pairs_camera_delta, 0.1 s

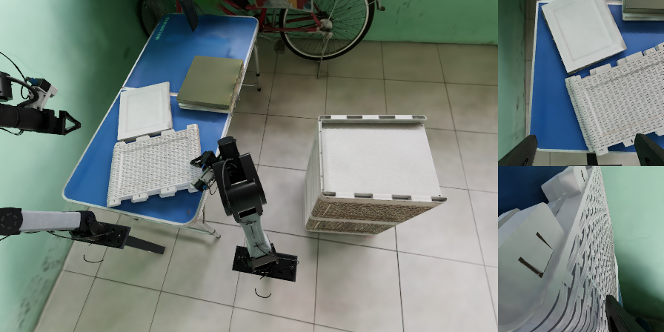R -204 3 924, -88 4 47, -36 -69 -63, 48. L -572 -130 741, 18 -5 98, 98 11 -17, 92. Camera 864, -9 -43 -90

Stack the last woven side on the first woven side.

R: position x=-6 y=-11 z=-2 rotation rx=-2.3 ry=+7.5 rz=-0.5 grip=+13 | L: position x=+0 y=+0 z=+0 rotation rx=+0.1 ry=+0.0 rz=+0.0
